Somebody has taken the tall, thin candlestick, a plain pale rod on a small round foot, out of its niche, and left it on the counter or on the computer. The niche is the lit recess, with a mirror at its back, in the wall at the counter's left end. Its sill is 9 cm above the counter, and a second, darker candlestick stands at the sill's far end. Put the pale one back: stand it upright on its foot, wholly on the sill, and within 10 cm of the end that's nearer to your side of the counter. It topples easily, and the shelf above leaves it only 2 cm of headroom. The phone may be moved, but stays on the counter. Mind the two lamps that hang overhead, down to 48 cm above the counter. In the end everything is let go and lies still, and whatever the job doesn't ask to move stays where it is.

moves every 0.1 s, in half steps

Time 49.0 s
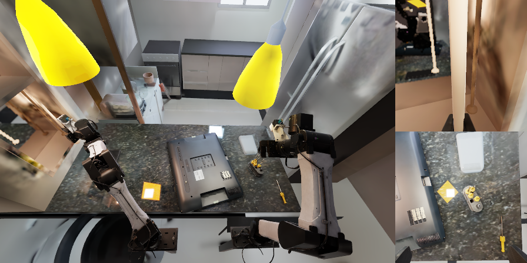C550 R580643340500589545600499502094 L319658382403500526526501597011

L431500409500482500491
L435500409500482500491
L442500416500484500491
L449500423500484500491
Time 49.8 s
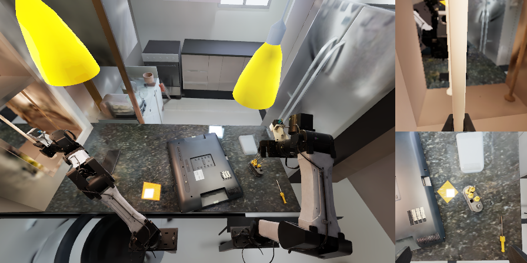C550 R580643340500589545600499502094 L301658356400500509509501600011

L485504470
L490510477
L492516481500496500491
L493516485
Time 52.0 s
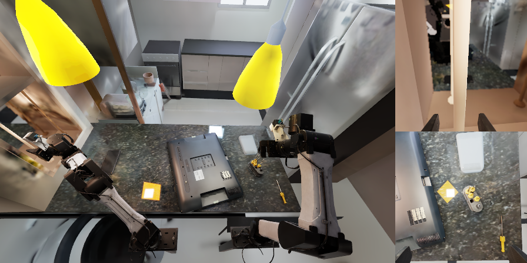C550 R580643340500589545600499502094 L300659352400497506507499600040

L500516502495500493500
L500516502495500493500
L512514501495500493500
L524512500497500494500
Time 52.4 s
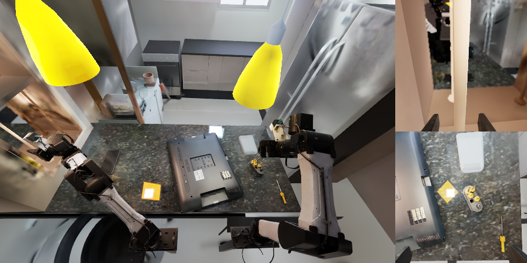C550 R580643340500589545600499502094 L300661352400499506506500600040

L557506498
L583488494
L611452495505502507500
L625422498511502513500
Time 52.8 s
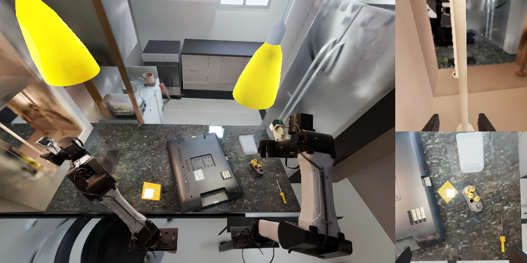C550 R580643340500589545600499502094 L312668351400507507507506600040

L615418495513500515500
L599426492513498513500
L569446489509496511500
L547464489507496507500
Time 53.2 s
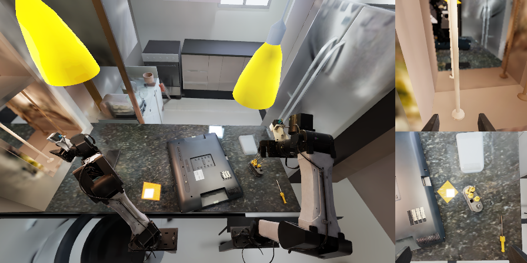C550 R580643340500589545600499502094 L327659352400502508508503600040

L525474490505496507500
L515480491504498504500
L511480493
L511478495
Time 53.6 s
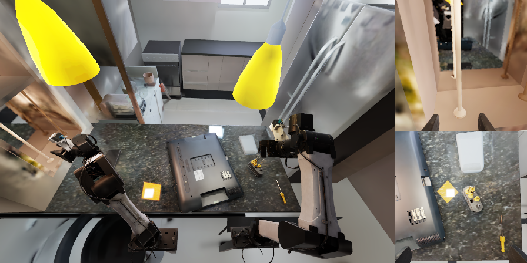C550 R580643340500589545600499502094 L328659351400502507507503600040

L511478495
L510478497504500504500
L508478497504500504500
L504484498
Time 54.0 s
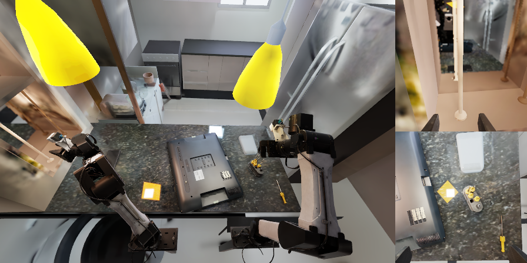C550 R580643340500589545600499502094 L329657350400500506506501600040

L502496498
hold
L500506500
hold
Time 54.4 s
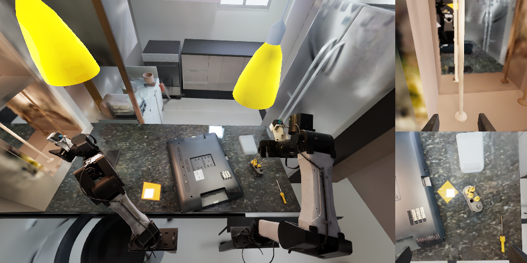C550 R580643340500589545600499502094 L329656350400499506506501600040

hold
hold
hold
hold
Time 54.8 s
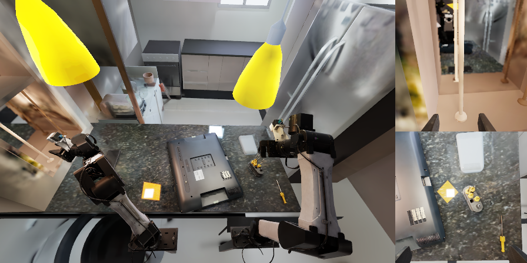C550 R580643340500589545600499502094 L329656350400499506506501600040

hold
hold
hold
hold
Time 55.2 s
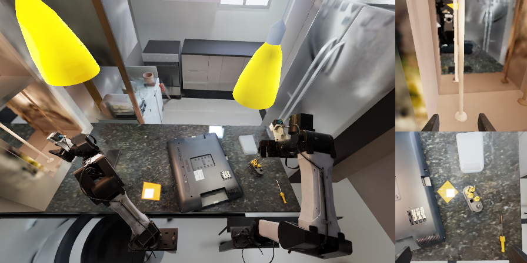C550 R580643340500589545600499502094 L329656350400499506506501600040

hold
hold
hold
hold
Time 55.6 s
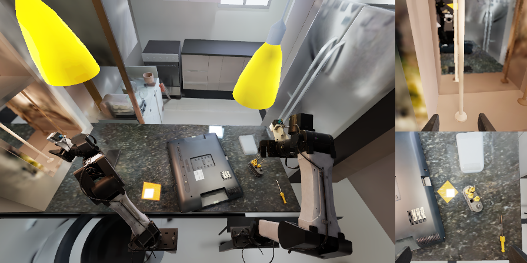C550 R580643340500589545600499502094 L329656350400499506506501600040

done
